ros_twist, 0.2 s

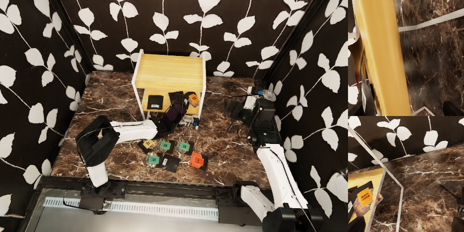R 348 -259 258, 88 23 -42, 6 -93 -37, 94. L 382 -20 141, 84 -23 -49, -47 13 -87, 81. Camera -117 -13 890, 52 2 -85, 6 -100 1

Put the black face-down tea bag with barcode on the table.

right_twist: {linear: {x: 0.000, y: 0.000, z: 0.000}, angular: {x: 0.00, y: 0.00, z: 0.00}}
right_gripper: {position: 0.094}
left_twist: {linear: {x: -0.024, y: 0.014, z: 0.003}, angular: {x: 0.01, y: 0.01, z: 0.00}}
left_gripper: {position: 0.073}
